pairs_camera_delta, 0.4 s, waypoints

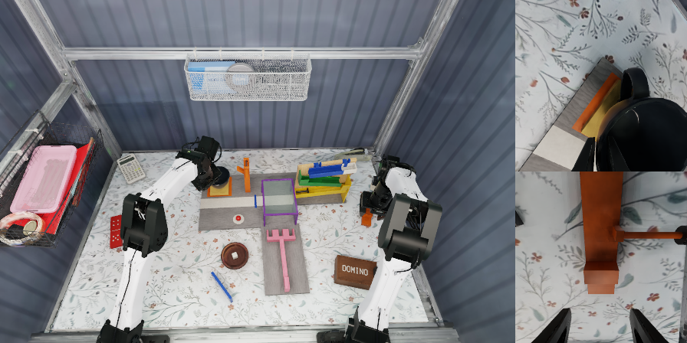R 396 153 988, 1 63 77, 96 20 -17, 52. L -184 39 1062, -3 29 96, 75 -62 21, 9. Camera 925, -1 -63 -78

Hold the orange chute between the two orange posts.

R: position x=+0 y=+0 z=+0 grip=+1 | L: position x=-1 y=+4 z=+2 rotation rx=-0.8 ry=-0.4 rz=+0.1 grip=-9
